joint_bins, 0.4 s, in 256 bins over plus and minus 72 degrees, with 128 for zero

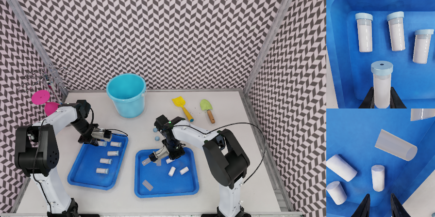R joints 37 108 76 -57 1 -80, 277 -99 45, 1 -1 -100, 89 45 1, 31. L joints 1 110 80 -63 12 99, 341 275 56, -6 -22 -97, -99 14 3, 22. Camera -124 -63 881, 64 1 -77, 0 -100 -1

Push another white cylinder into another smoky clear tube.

128 128 128 128 128 127 81 128 128 128 128 128 128 48
